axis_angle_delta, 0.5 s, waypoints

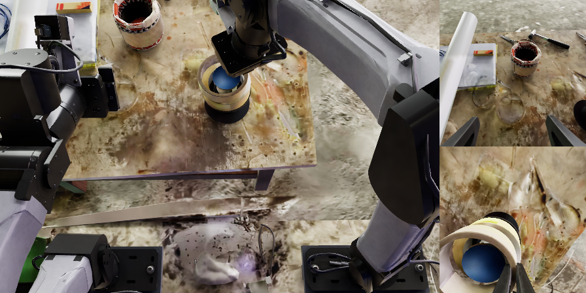R 340 -24 129, 20 9 -98, 46 -89 1, 7. L 298 228 184, 83 0 -55, -1 -100 -1, 77. Camera -13 0 711, 32 3 -95, 0 -100 -3

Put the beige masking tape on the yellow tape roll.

right position: 0.2 -0.2 -0.4; rotation: -0.72 0.65 0.24 0.4; gripper: 0.0
left gripper: 7.8
